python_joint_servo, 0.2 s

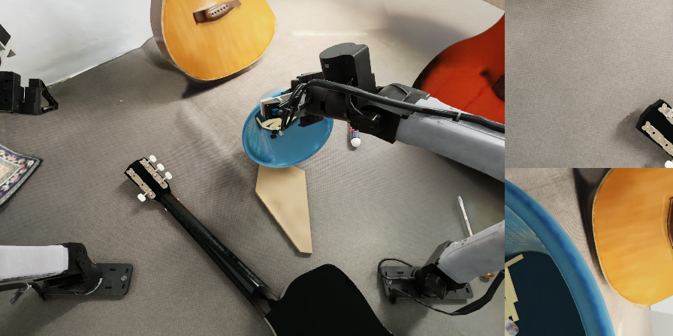R joints 43 93 78 -16 1 -72, 360 -61 254, 63 58 -51, 56 12 82, 7. L joints 12 77 99 -84 6 12, 277 446 313, 47 1 -88, -1 -100 -2, 92. Camera -84 5 707, 49 1 -87, 1 -100 0
right.servo_j([0.758, 1.632, 1.360, -0.278, 0.020, -1.262])
right.gripper.move(0.007)
left.servo_j([0.210, 1.351, 1.730, -1.469, 0.096, 0.210])
left.gripper.move(0.092)

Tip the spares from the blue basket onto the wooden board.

right.servo_j([0.756, 1.634, 1.367, -0.277, 0.022, -1.259])
right.gripper.move(0.000)
